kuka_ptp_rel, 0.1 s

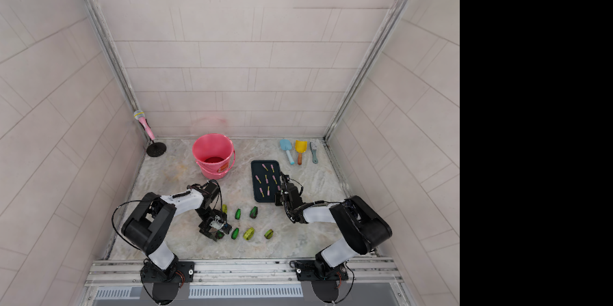R joints 24 91 25 23 16 15, 342 -203 21, 76 4 -65, -5 100 0, 14. L joints -32 94 46 -46 33 96, 146 105 26, -34 -44 -83, 80 -61 -1, 75. Camera -127 66 892, 65 -1 -76, -1 -100 0

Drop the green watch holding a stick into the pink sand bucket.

R: GRIP(0.0)
L: PTP_REL {A1 0.09, A2 0.07, A3 0.36, A4 -0.32, A5 0.00, A6 0.09}
L: GRIP(57.7)
